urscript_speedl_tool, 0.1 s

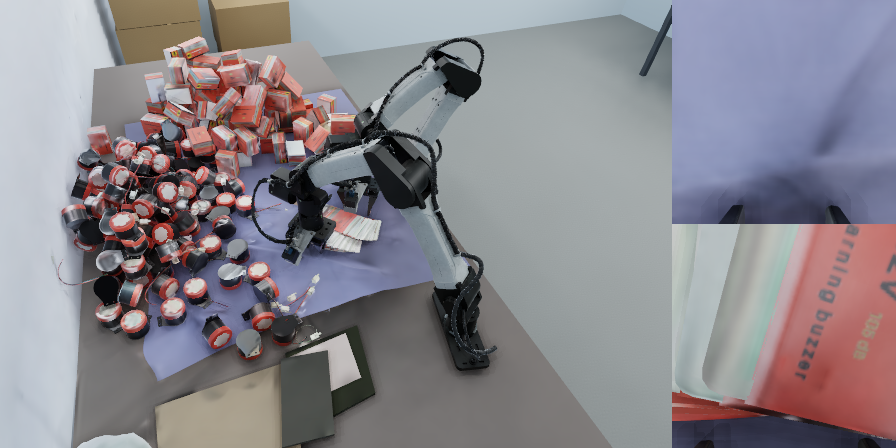R 64 869 977, -6 97 -24, -96 1 27, 61. L -50 873 838, 4 100 7, -87 0 49, 36. Camera 886, 0 69 73, 100 0 0

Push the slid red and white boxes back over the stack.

speedl(in_tool([0.006, 0.001, 0.007, 0.00, 0.00, 0.00]), a=5) # right
rq_move(90) # right
speedl(in_tool([-0.010, -0.038, 0.001, -0.11, -0.28, -0.27]), a=5) # left
rq_move(156) # left
